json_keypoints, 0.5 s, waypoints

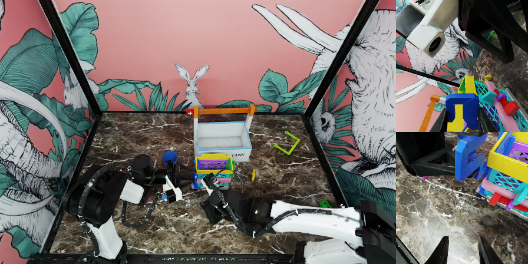R 179 5 135, 51 50 -70, 58 -80 -15, 36. L 262 55 171, 4 -100 0, -36 -1 -93, 33. Camera -136 48 887, 64 -1 -76, 0 -100 1
{"right": {"points": [117.7, -54.5, 219.5, 162.4, 27.5, 139.1, 194.7, -16.9, 131.0]}, "left": {"points": [257.1, 175.2, 171.3, 252.3, 54.9, 146.1, 271.7, 55.6, 195.9]}}

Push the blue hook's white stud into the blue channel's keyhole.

{"right": {"points": [117.8, -54.5, 219.6, 162.5, 27.6, 139.3, 194.9, -16.9, 131.1]}, "left": {"points": [280.2, 178.5, 191.3, 270.9, 58.2, 175.7, 297.9, 59.0, 206.0]}}
